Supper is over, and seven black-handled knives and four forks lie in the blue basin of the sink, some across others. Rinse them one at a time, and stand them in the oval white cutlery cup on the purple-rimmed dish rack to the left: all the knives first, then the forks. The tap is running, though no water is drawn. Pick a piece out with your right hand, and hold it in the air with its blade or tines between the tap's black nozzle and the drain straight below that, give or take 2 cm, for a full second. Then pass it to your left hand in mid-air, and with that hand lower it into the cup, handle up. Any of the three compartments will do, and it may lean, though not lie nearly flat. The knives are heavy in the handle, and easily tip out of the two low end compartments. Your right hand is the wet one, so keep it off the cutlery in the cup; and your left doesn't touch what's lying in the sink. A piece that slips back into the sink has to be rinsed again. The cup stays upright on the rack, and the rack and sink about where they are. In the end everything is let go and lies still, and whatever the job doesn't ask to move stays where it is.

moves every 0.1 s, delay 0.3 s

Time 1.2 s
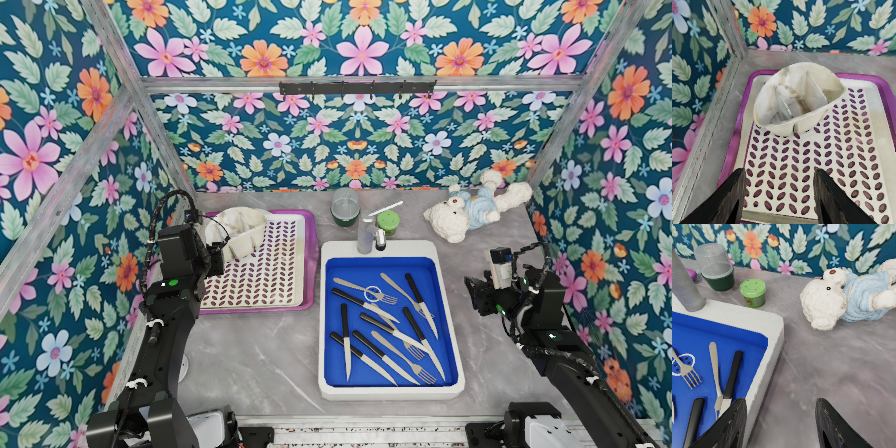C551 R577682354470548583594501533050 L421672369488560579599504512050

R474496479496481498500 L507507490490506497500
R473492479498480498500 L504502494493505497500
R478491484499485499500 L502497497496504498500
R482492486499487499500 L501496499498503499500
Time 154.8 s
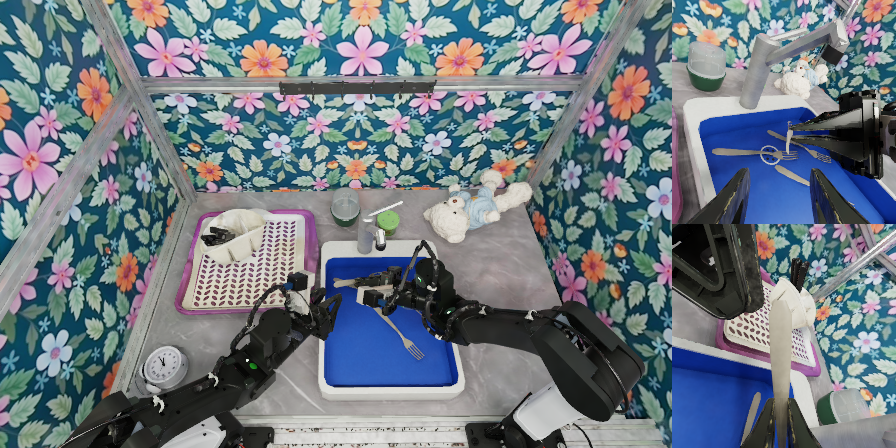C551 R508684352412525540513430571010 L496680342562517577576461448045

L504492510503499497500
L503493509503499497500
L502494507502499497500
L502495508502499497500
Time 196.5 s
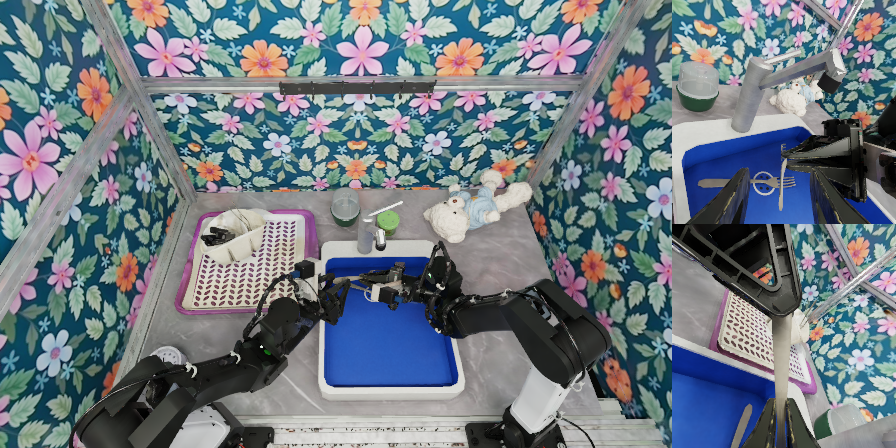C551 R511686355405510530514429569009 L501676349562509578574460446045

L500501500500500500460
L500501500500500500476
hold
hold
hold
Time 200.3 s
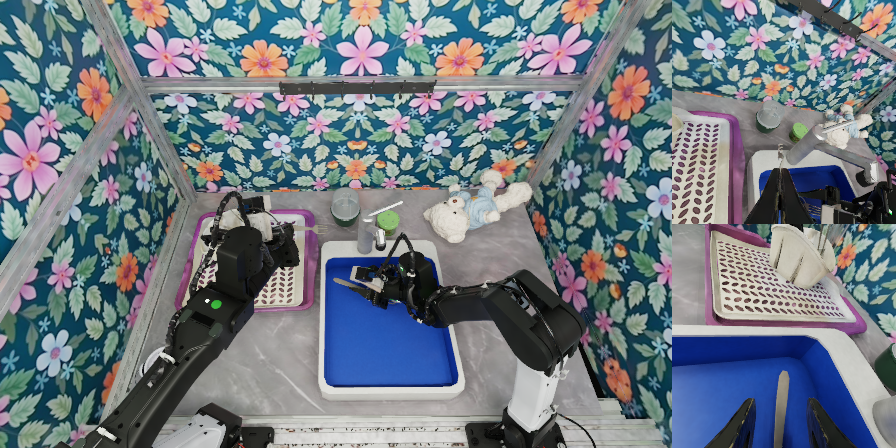C551 R507704363417540539527468591037 L473643363530529591590460483002

R512521505479508493500 L469493515485484504498
R512520504481508494500 L468493517485483504498
R514520504481508494500 L466495517484482504498
R514519503483507494500 L469496516486483503498
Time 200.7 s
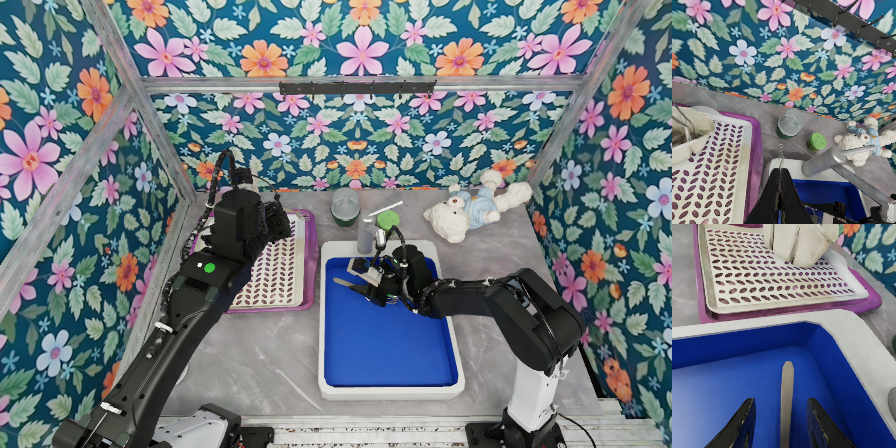C551 R507707365421550536532484593037 L465634372513540591593463503002

R512517503486506495500 L466500517485483503498
R510516502489505496500 L464504517484483504498
R509516501491504496500 L466503518485483504498
R507514501493503497500 L466512519486484504498
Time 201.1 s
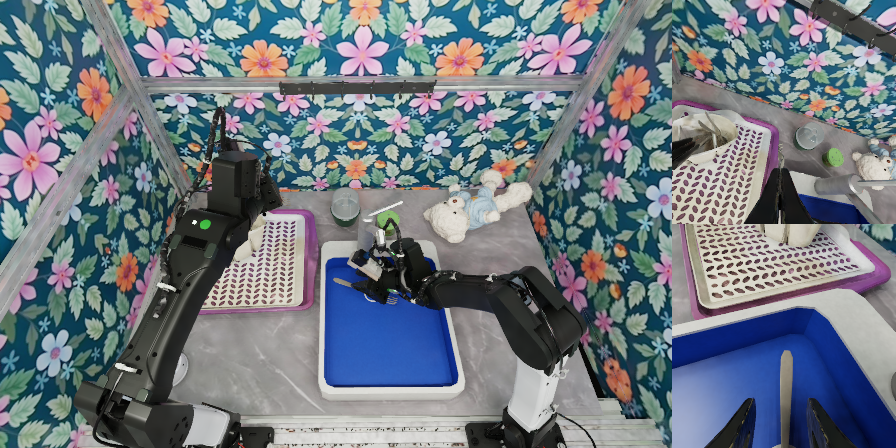C551 R509708366425557533536494593037 L458630379501548588593467518002

R506512502495503498500 L467520518486485504498
R506510503496502498500 L466522518486486503498
R505510504497502498500 L473519513489488502498
R505508503497502499500 L478518509491490502498
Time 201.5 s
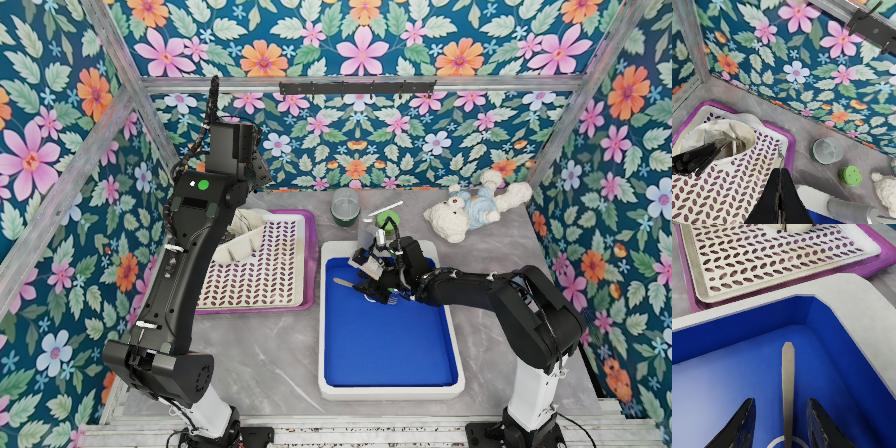C551 R510710366426560531538499593037 L449629389486557581590473535002

R503505501 L482517505492492502498
L482514506494492502498
L483513506494492501498
L485513505494493501498
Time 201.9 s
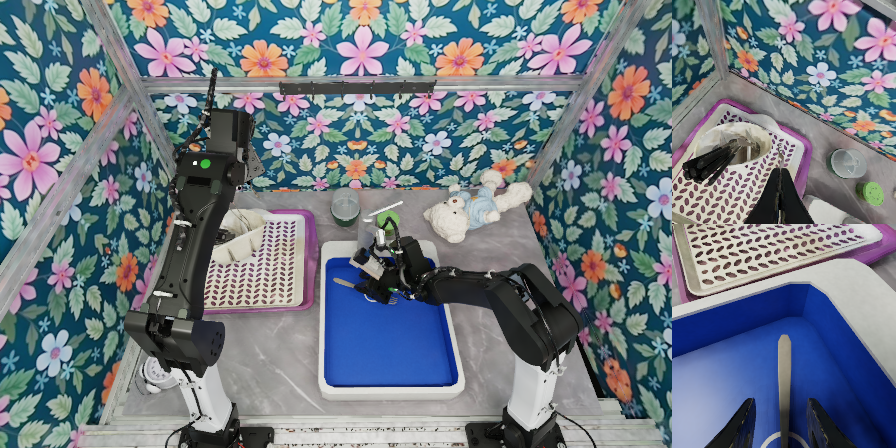C551 R511712366428562530539501592037 L443633395479562575587477543002

L487511504495494501498
L489510500496495501498
L489510499496495501498
L488509501496494501498
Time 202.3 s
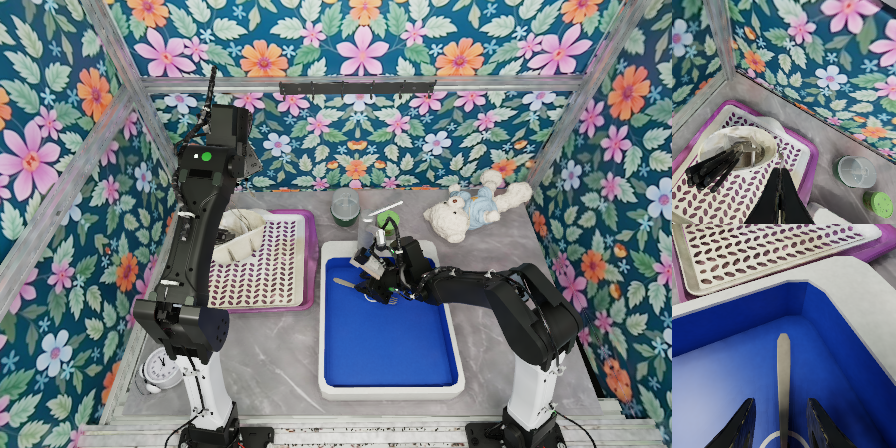C551 R511712367428562531540501592037 L440635399475564573586479547002

L487511503495494501498
L488511503495494501498
L490511499495495500498
L492509496496496500498
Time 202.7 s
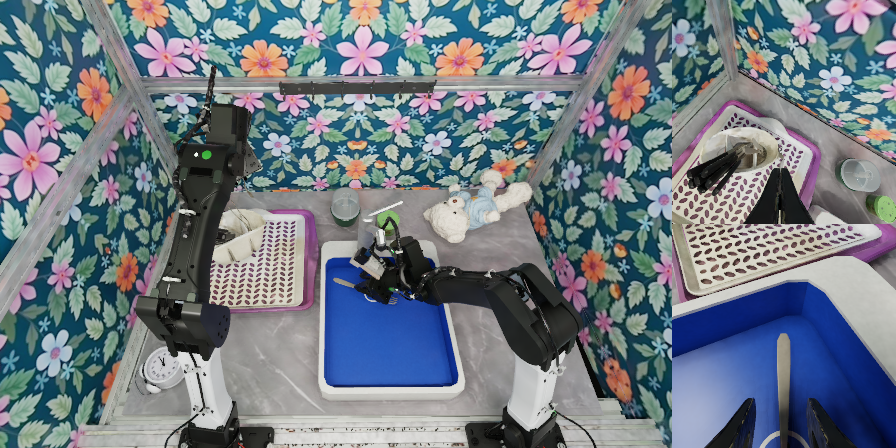C551 R511712367428562531540501592037 L439635400474564572585480548002

L492507495497496500498
L493506495497496500498
L493506495497496500498
L494506496497497500498
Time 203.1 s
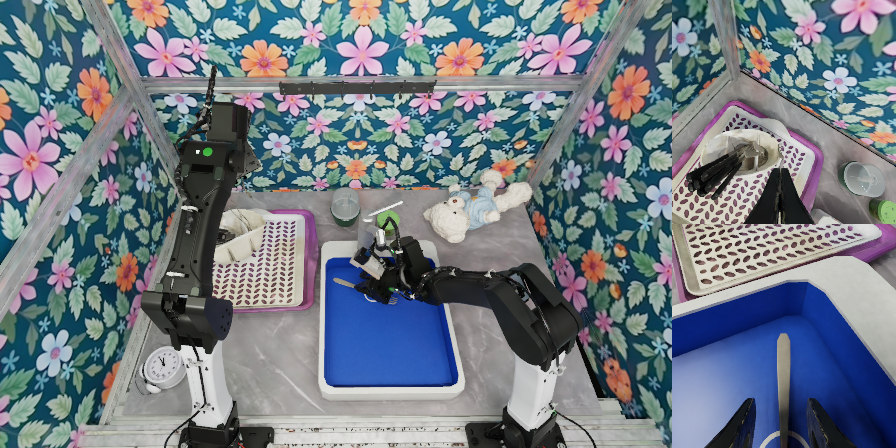C551 R511712367428562531540501592037 L438637401473565571585481550002

L495504497498498501498
L497503498
L499502499
L500502500
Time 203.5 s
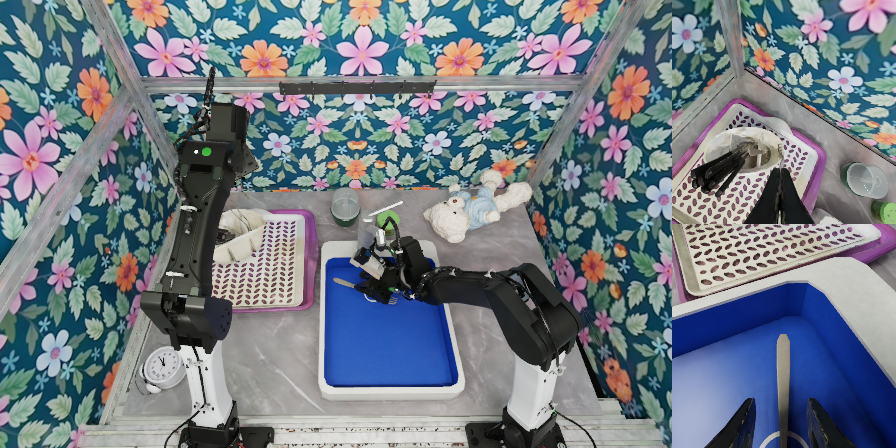C551 R511712367428562531540501592037 L437638400471567569583482552002

hold
hold
hold
hold
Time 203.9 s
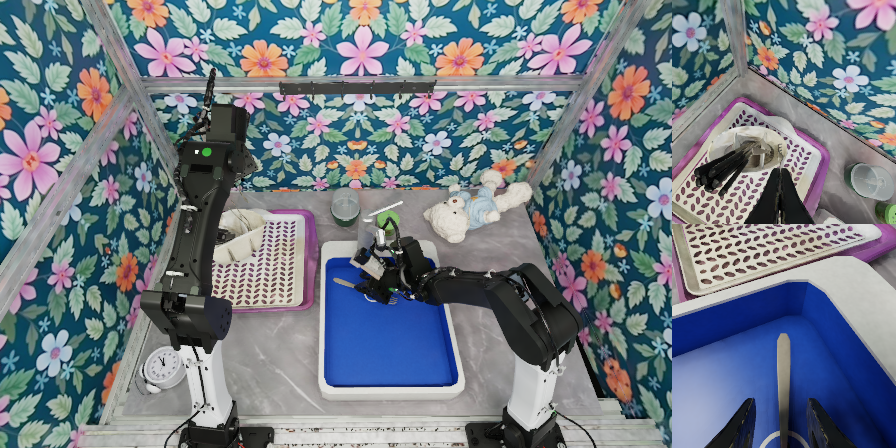C551 R511712366428562531540501592037 L436639400470567568583483553002

hold
R500501501 L500505502499500499498
R500503501 L499511504498500498498
R500505501 L496525508494501496498
R499506501 L493538513491502494498
R499505501 L495540515491502493498
R499506501 L497547516490504492498
R499507500 L500548516490505492498
R499508500 L500546517491505491498
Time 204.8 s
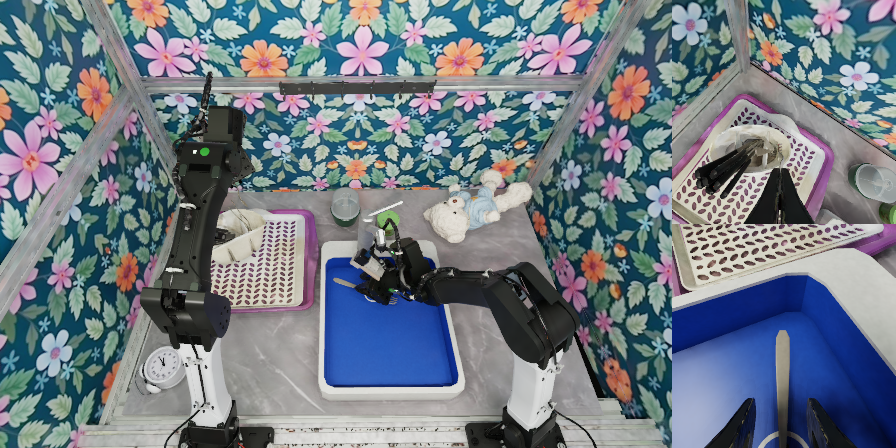C551 R511714367428562530540502592037 L433643401471570565582484555002

R499508500 L500544518492505492498
R499507501 L501541517492505493498
R499505501 L502536515493505494498
R499503501 L503527512495505494498
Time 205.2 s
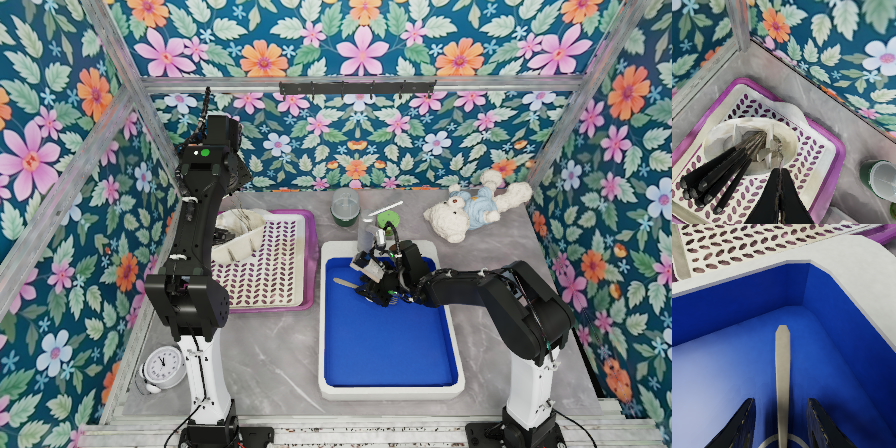C551 R511717367428563530540502592037 L430659405477580556581484556002

R499502501 L502520509497504496498
R499501501 L502515506498503497498
R499502500 L502513506499503497498
L502516506498503497498
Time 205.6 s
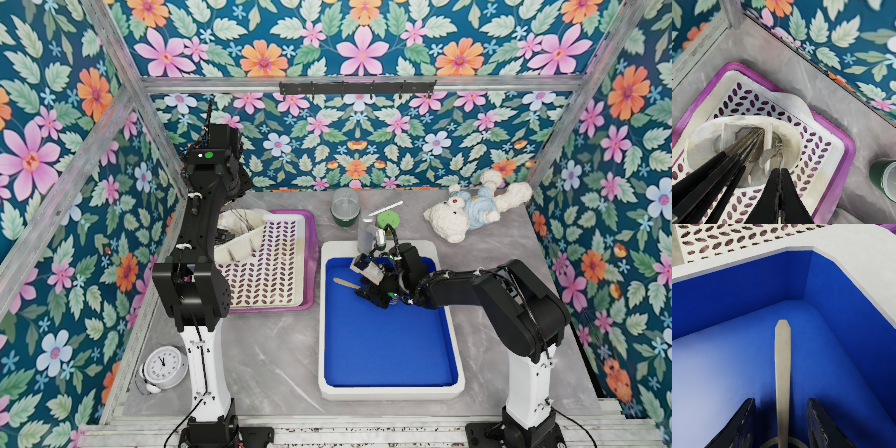C551 R511719367428563530540502592037 L430668408482584551581484556002

R499502500 L502518506498503497498
L503518506498503498498
R499502500 L504519505498503498498
R500503499 L504518505498503498498
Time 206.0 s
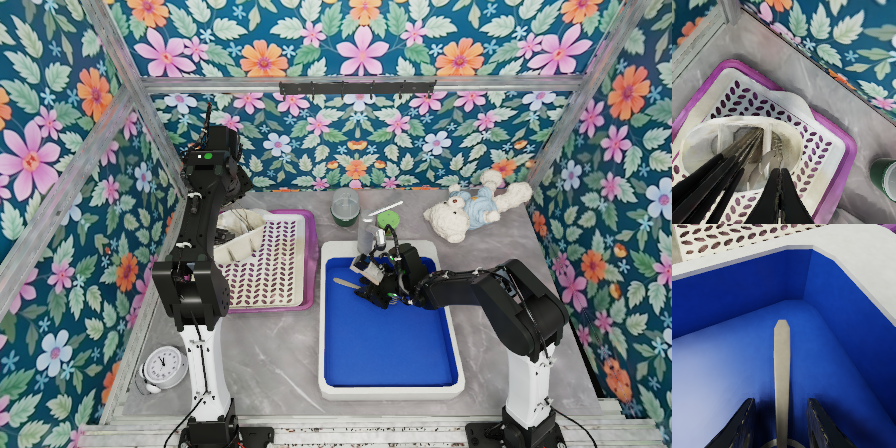C551 R511719367428562531540501592037 L430670409483585550581483556002

R500503499 L504514504499503498498
R500503499 L504510504499503499498
R500503499 L504507503
R500503499 L503505503
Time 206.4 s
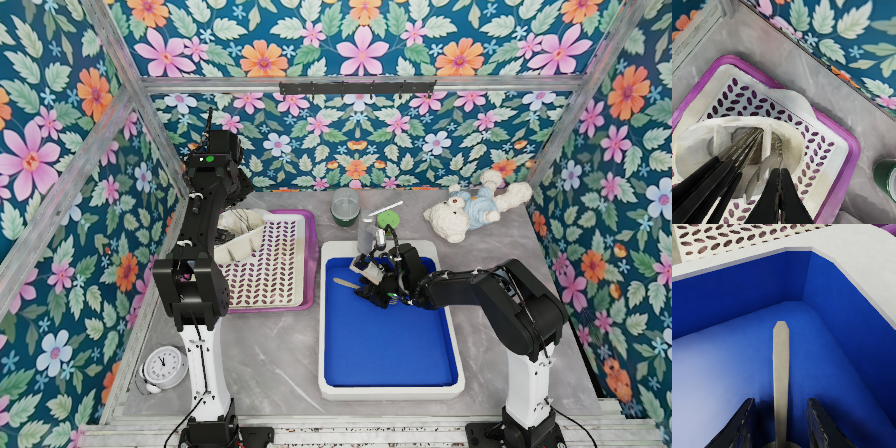C551 R511719367428562531540501592037 L430674409484586549581483556002

R500503498 L503505503
R500503498 L503505503
R501503498 L503505503
R501503498 L503505502
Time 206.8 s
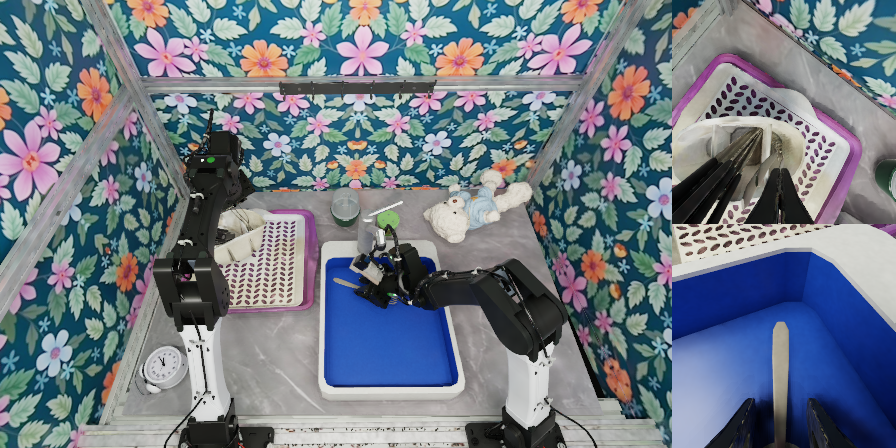C551 R511719367428561531540501592037 L430675410484586549581483556002

R501503498 L502504502
R501502498 L501503501
R501502498
R501502498
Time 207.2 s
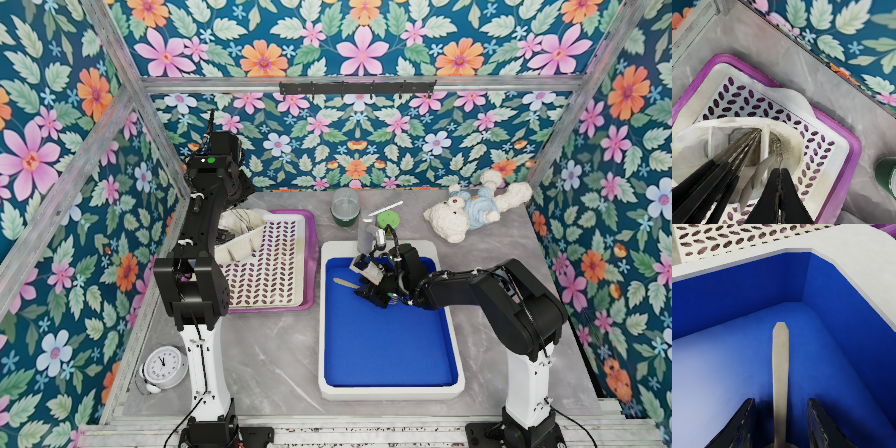C551 R511719367427561531540501592037 L430675410485586549582483554002

R501502498
R500502498
R501502498
R501502498
R501502498
R501502498
R501502499
R501502499
R501502499499500499462 L500498500500499500515
R500502499499500499462 L500498500500499500515
R500502498499500499485 L500498500500499500512
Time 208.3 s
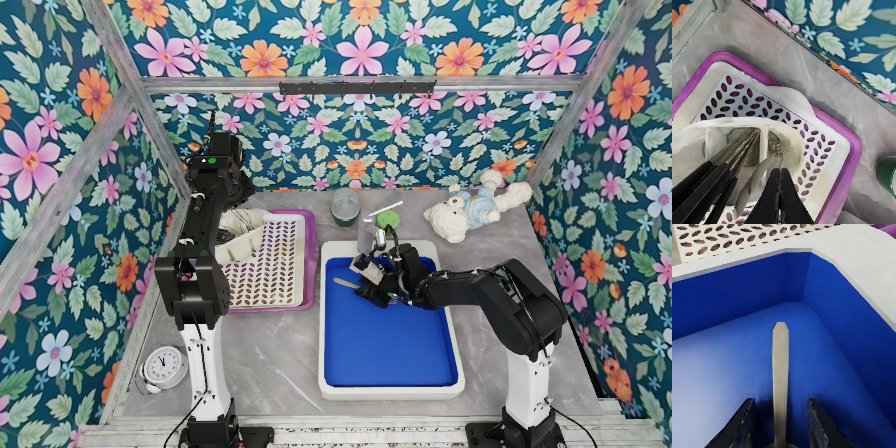C551 R511719367427561531540501592037 L431676410486586549583483554002

R500502499500500499491
R500502499500501499491
R501502499500501499491 L500502498
R501498499 L500503498
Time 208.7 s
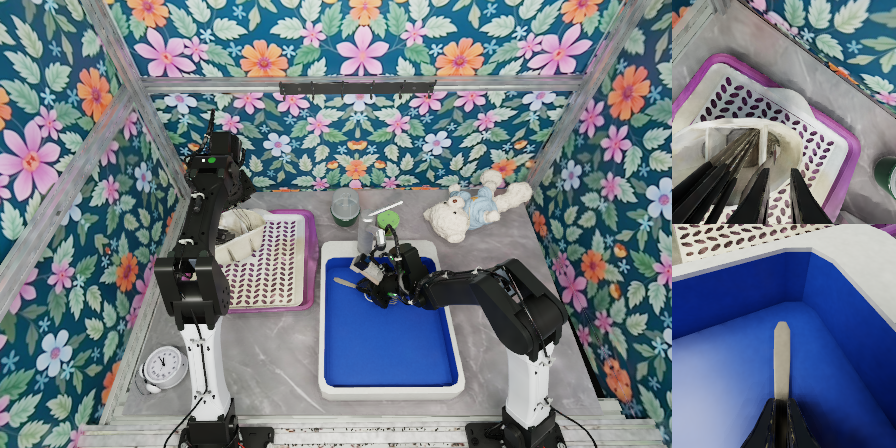C551 R511719367427561531540501592009 L431675411486586550583483553016

R501494498 L500503498
R499483493 L500503498
R498472489 L500502499
R497468476503500498491 L500498498
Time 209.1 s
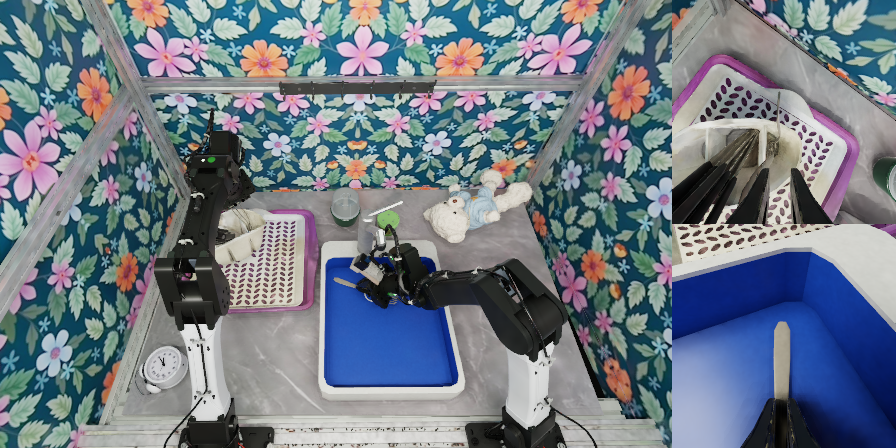C551 R511719367427561531540501592009 L431675411486586550583482554016

R495465468506498499491 L500494497
R493464471510498501491 L500492496
R491464474514497503491 L504487490503502499500
R491465476518497504491 L508484483504505498500
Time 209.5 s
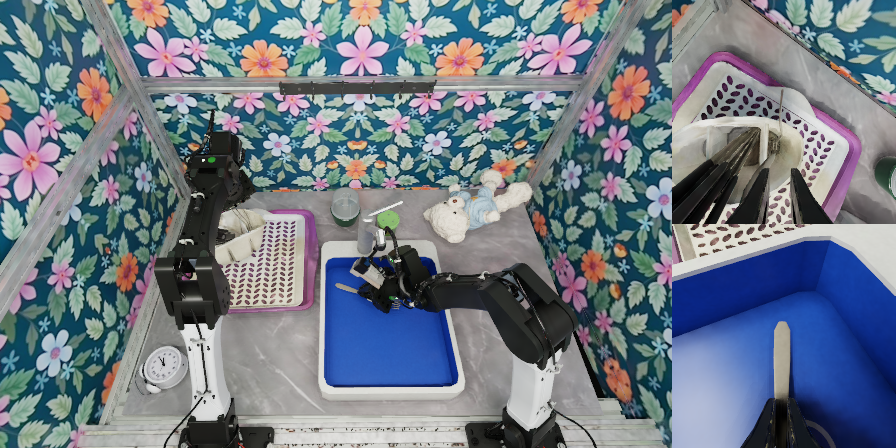C551 R512718360431566528539503592009 L431676410486586549582483554016

R490467479520497505491 L510479480506506497500
R486460491525495510491 L517468475514510495500
R484456502529493514491 L523465471519514494500
R483455512527494514491 L521469479518513494500
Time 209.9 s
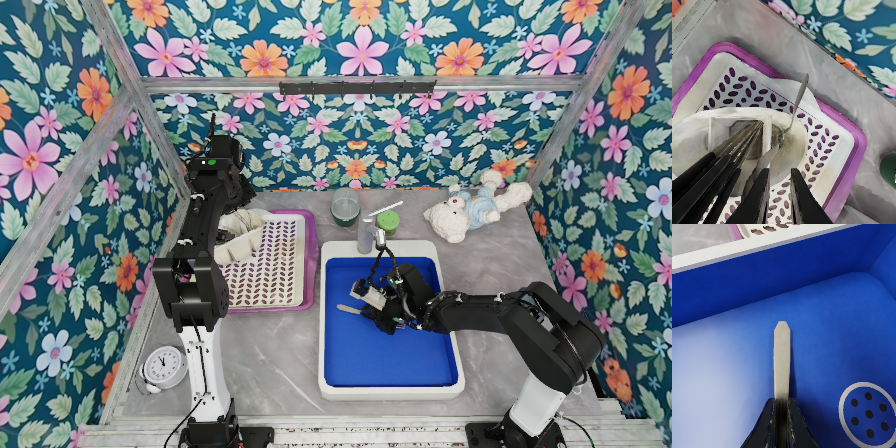C551 R514717345433570525535499594009 L431677407487588546582484554016

R480448518529493517491 L524467486523516493500
R476442522532491520491 L528472487525519492500
R479446519528492519491 L524482486519516494500
R479445520529490520491 L527476485522518493500
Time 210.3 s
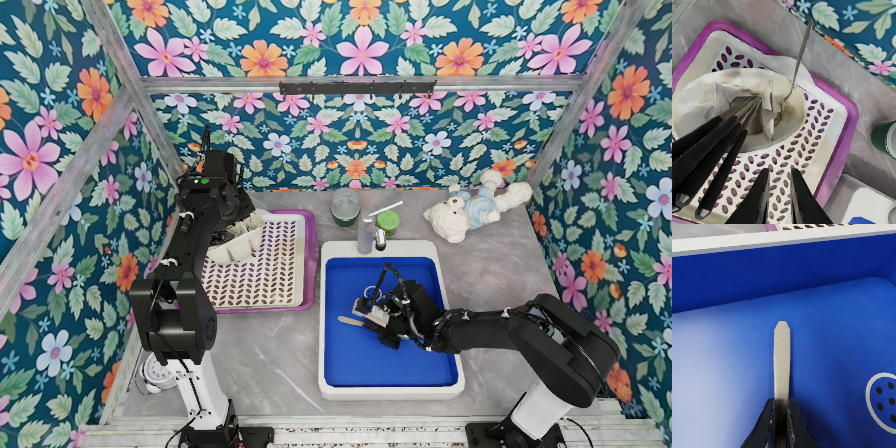C551 R514717340430565529528488595009 L436672396496583556585474545016

R479445522530489521491 L529472485526519492500
R482451520526491518491 L524477485521516493500
R483451521526490519491 L527475484523518492529
R483448521528489520491 L530474485526519491529
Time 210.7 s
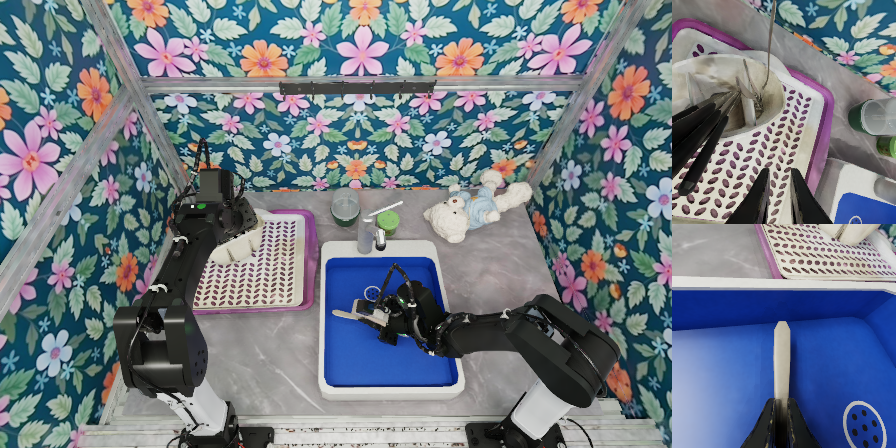C551 R511712342423554533523476594009 L441674388508577563588465532016

R485451519525491518491 L526481484521517493515
R484447520527490519491 L528480482522518493500
R482441521529489521491 L531477482525519492500
R484444521527490519491 L527482482522516493500
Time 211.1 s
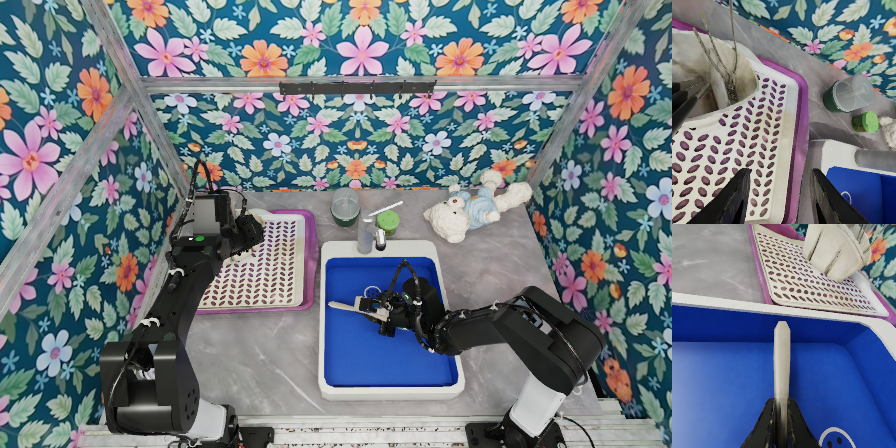C551 R509709346416542533519466592009 L448674380523567571588454515045

R485442522529490520491 L530482479522517492500
R485439521531489521491 L532480479525519491500
R486443518528490519491 L529483480522517492500
R488445516527491518491 L533484478522518491500
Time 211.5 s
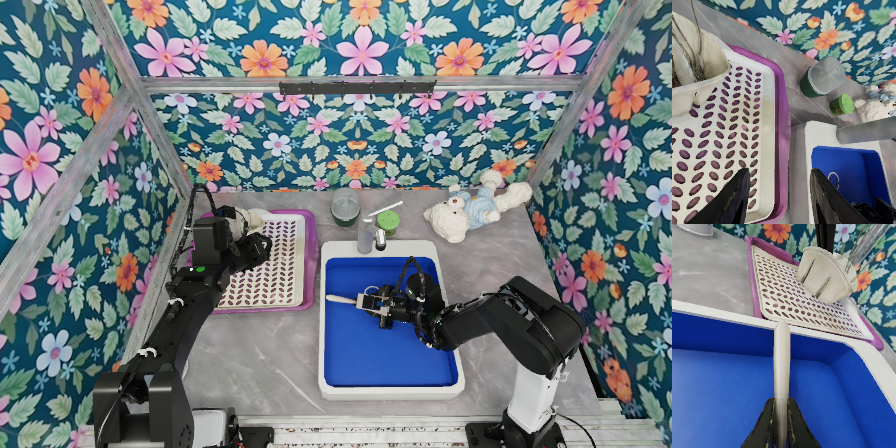C551 R507706350410531531516457589009 L454676373536556575585447499045

R489445513527491517491 L536483477524519490500
R490449512525493516491 L534485477522517491500
R493454510522495514491 L535486476522517490500
R495457507519496512491 L536484476524518489500
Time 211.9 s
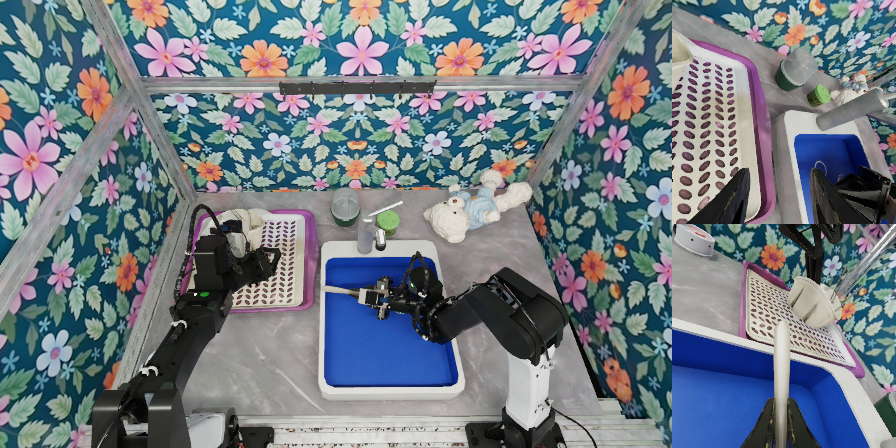C551 R505701354405517527514447584009 L461678367549543576579442482045

R496458506518496511491 L533485476523517489500
R497461506516498510491 L535487475523517489500
R497464506515499509491 L537487476524517488500
R497467505514499508491 L534486478522515490500
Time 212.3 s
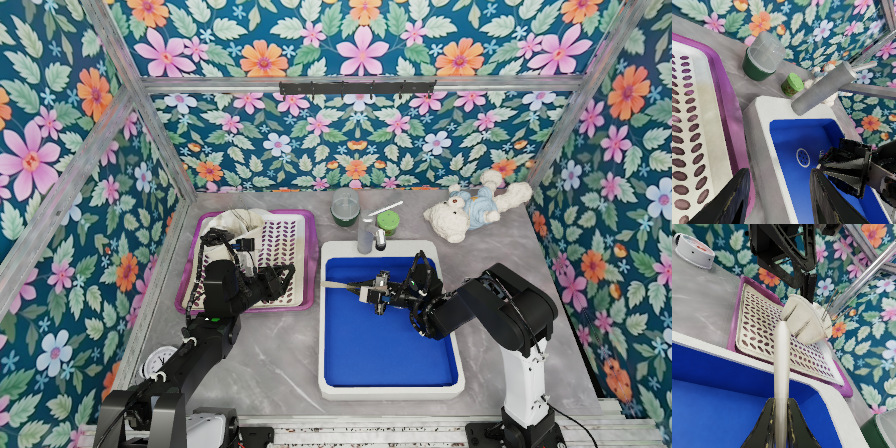C551 R503698356403509524514441580009 L470683359562530572570438466045

R497467505513499508491 L533481486521513491500
R498471504512500507491 L532473494522510491500
R499477503509500505491 L531475497520509492500
R500484501506500504491 L521477497517505494500
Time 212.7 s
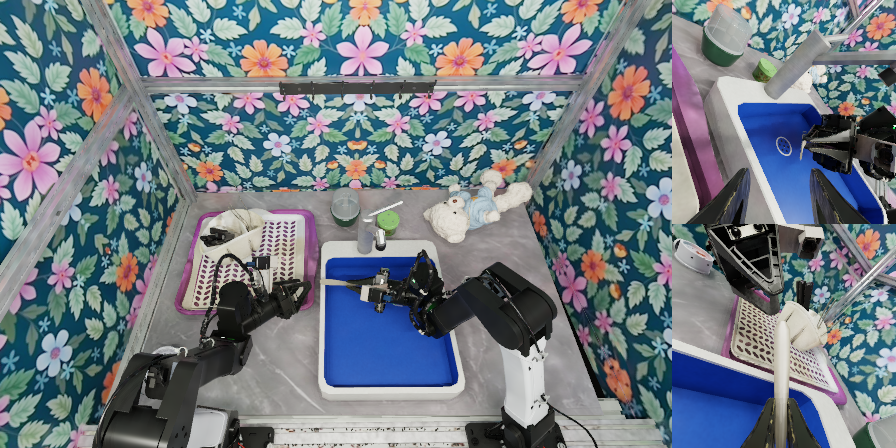C551 R503695357403505522515438577009 L480688353573518566559436452045

R500488501504500503491 L515473502515502495500
R501491501503500502491 L512471505514501496500
R500495500 L511477507511501497500
R500497500 L510483505509501498500
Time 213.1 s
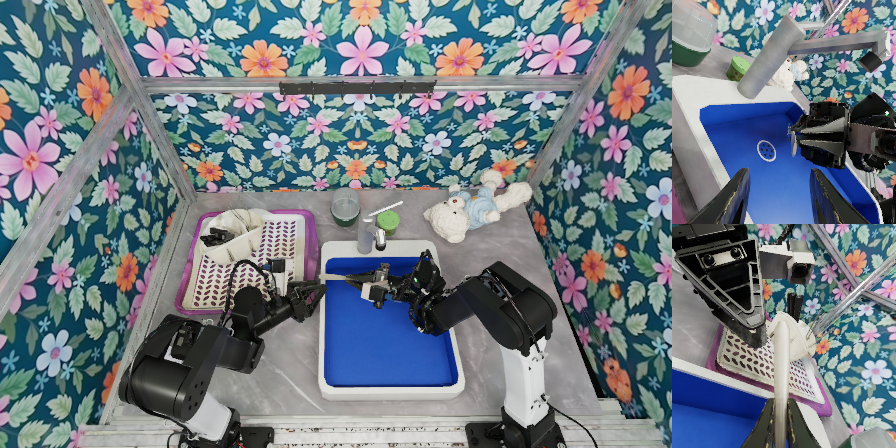C551 R502690357402499522517433572009 L489688353579509560552438441045

R500498500 L509486504507501498500
R500498500 L508486502507501498500
L508486502507501498500
L508486502507501498500
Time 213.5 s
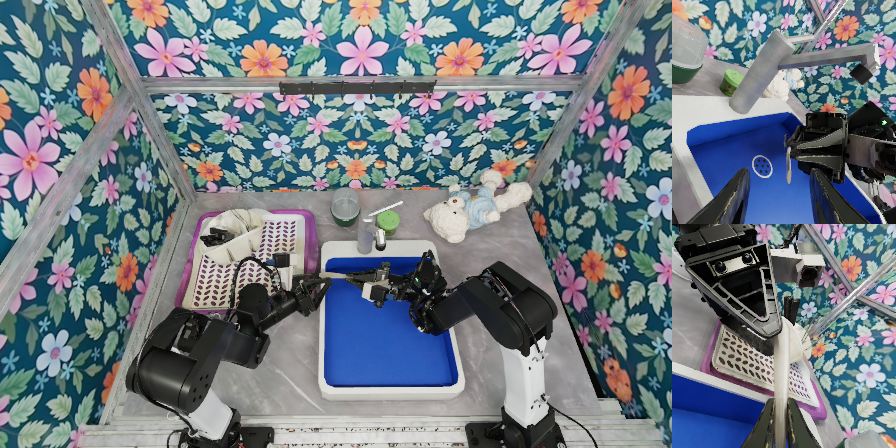C551 R503689358402498522518432571009 L492686356579506561551439439045

L507486501507502498500
L504486500507502498500
L503486498507502498500
L502486497506502498500
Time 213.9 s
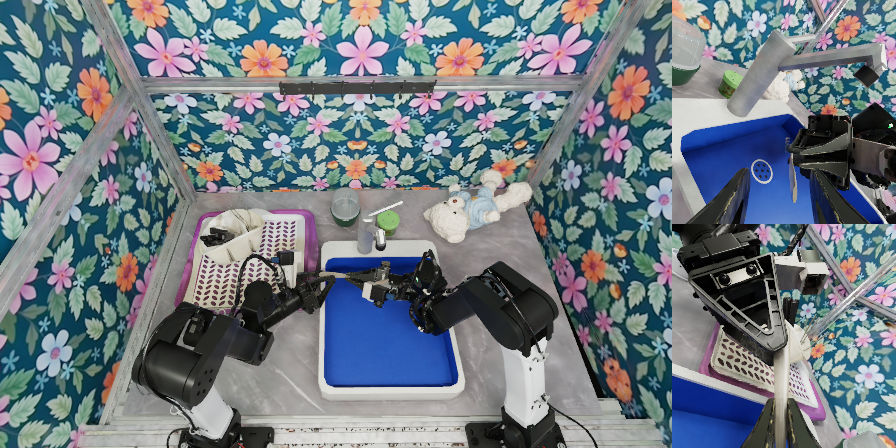C551 R503689358402497522518432571009 L494686358579506561551439439045

L502486497506502498500
L502486496506502498500
L502487497506501498500
L502489497505501499500
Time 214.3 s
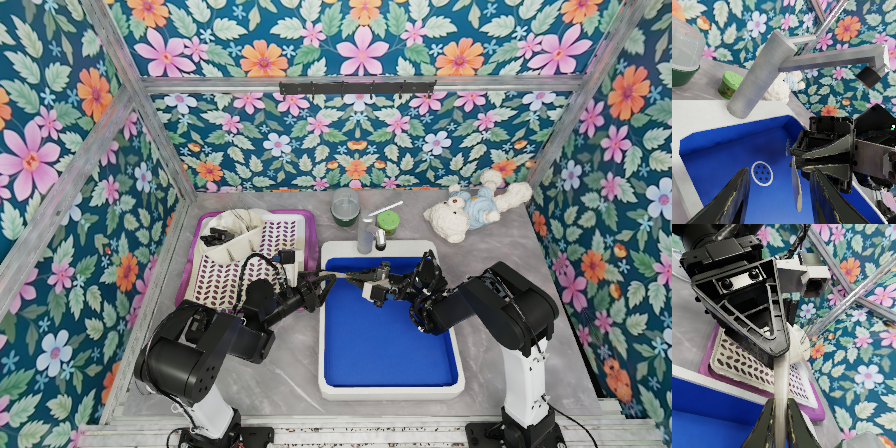C551 R503689358402497522518432571009 L494686358579505561551439439045

L501492497504501499500
L501495498
L500497498
L500499498
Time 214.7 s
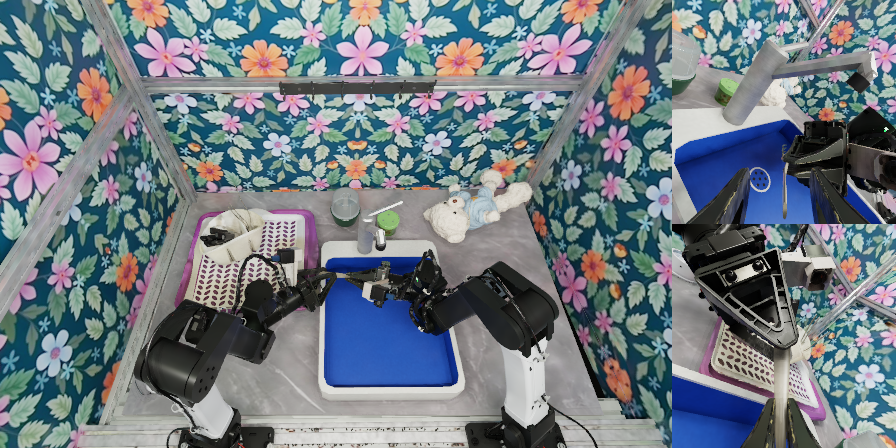C551 R503689358402497522518432571009 L494684358579501561550441436045

L500500498
L500501498
L500502498
L500503499
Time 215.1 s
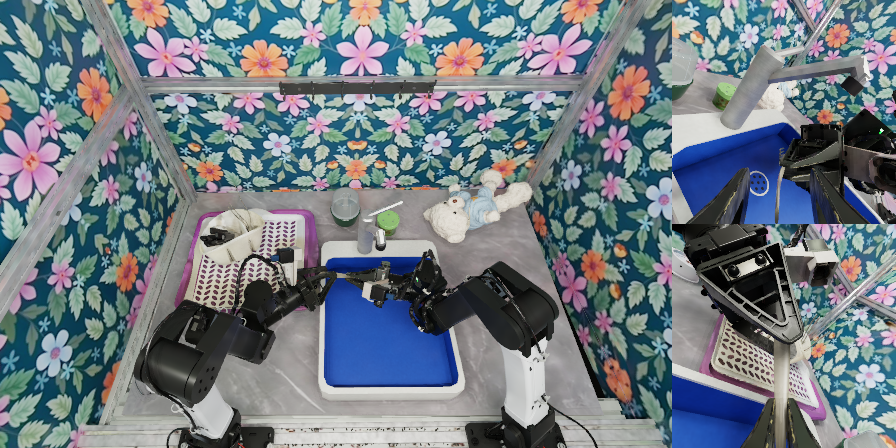C551 R503689358402497522518432571009 L494683358579500561550442435045

L500503499
L500503499
L500503499
L500503499
L500502500
hold
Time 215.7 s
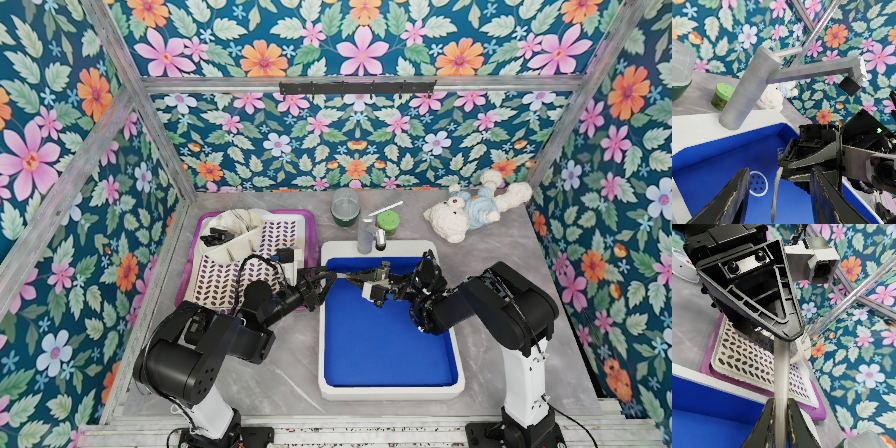C551 R503689358402497522518432571009 L494682358580500560549442435045

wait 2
L500501500499500501460
L500501500499500501460
L500501500499500500476
hold
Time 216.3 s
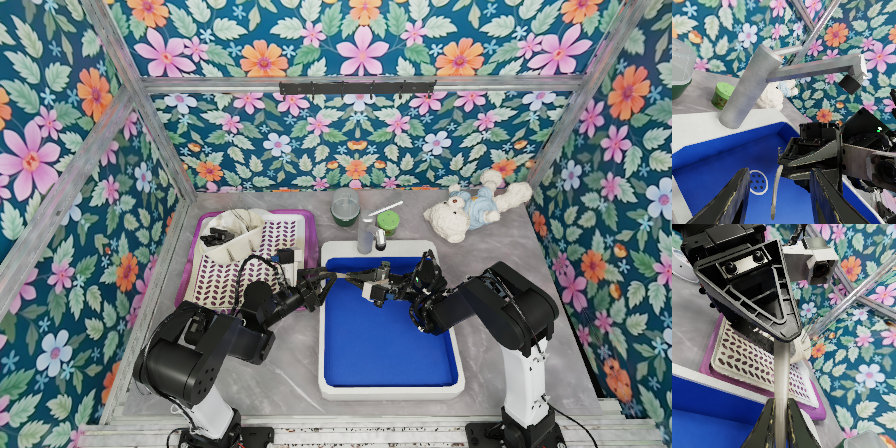C551 R503689358402497522518432571009 L494683357580500560549443435034

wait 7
R500501500500501500527
R500500500500501500527
R500500501500501500521
hold
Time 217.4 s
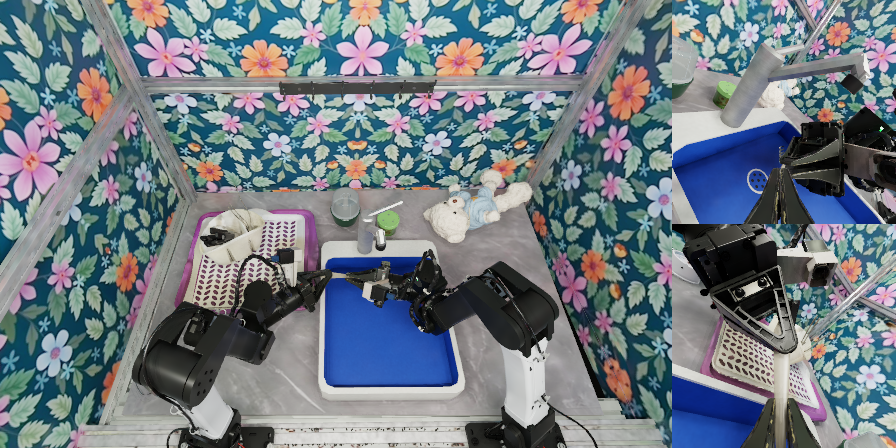C551 R503689357402497521518432571012 L494683357580501561550442435002

L499500502
L499500502
R506501498 L499500502
R511501497 L499500502
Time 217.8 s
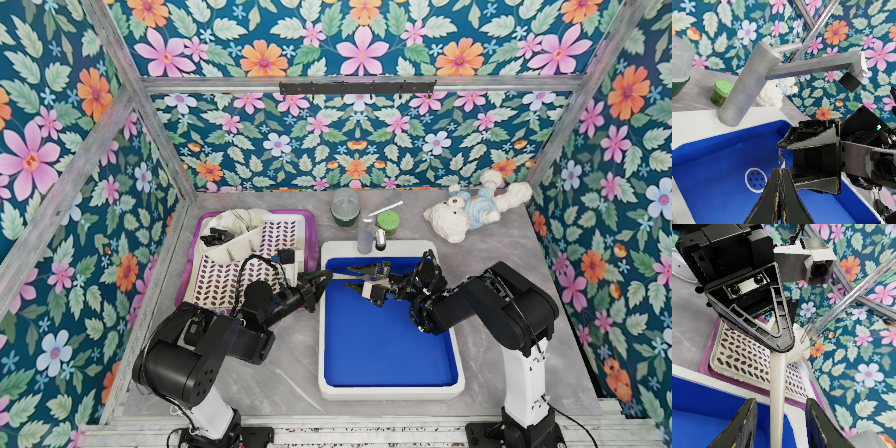C551 R503689358403497522518432571036 L495683357580501560549442435002

R525501492 L494497502
R537500489499500499500 L489493501
R532499489 L490493500
R530491486497500500524 L482486500500498501498
R530487483493501499524 L477482499498497501498
R534487481490502499513 L472481499497496502498
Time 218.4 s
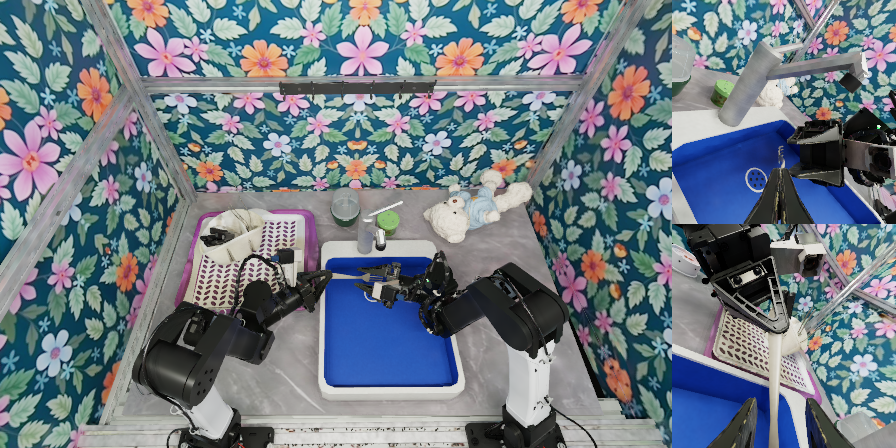C551 R511689358403499526520433571036 L494682357580500560549442435002

R534487485487504498500 L471479502494491504498
R532493487484505497500 L473481506490487506498
R522503488483503496500 L479486507490487506498
R516509490484502496500 L477484514489483507498
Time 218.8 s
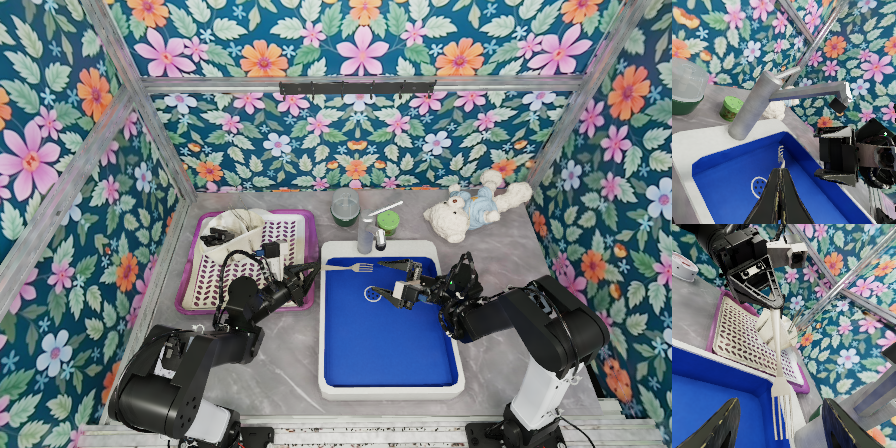C551 R521681354405498530524434571060 L487674358577498564552443436002

R511516492484501496500 L474489517486478508498
R508520493486500497500 L472485519485475509498
R505518493489499498500 L471479518486473509498
R502516494492499498500 L472481517485473510498
